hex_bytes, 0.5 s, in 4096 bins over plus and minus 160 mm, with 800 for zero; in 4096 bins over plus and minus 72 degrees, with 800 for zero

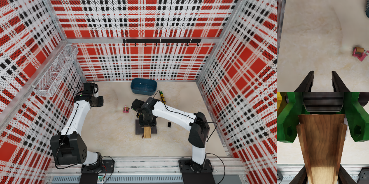R 56 755 338, -2 100 1, 100 2 2, 44. L -280 700 487, -5 85 53, 100 0 8, 32. Camera 895, 0 77 64, 100 0 0

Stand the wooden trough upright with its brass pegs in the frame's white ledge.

8008087EE7F67F580CA5E800800800800800800A45
